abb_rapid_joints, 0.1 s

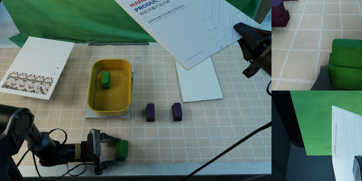R joints -13 60 -59 88 45 6, 328 -214 432, 85 53 2, -1 5 -100, 4. L joints -14 112 -14 67 -67 11, 180 74 23, 16 -90 -41, -99 -14 -8, 65. Camera -4 5 732, 52 1 -86, 1 -100 -1
T_ROB_R: MoveAbsJ [-13.1,60.4,-59.3,88.1,45.3,6.3], vmax, fine, tool0;
T_ROB_R: g_MoveTo 4.4;
T_ROB_L: MoveAbsJ [-13.8,111.6,-13.7,67.2,-66.5,10.9], vmax, fine, tool0;
T_ROB_L: g_MoveTo 65.3;

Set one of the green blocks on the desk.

T_ROB_R: g_MoveTo 0.0;
T_ROB_L: MoveAbsJ [-12.2,114.3,-14.6,69.8,-68.6,11.7], vmax, fine, tool0;
T_ROB_L: g_MoveTo 54.1;
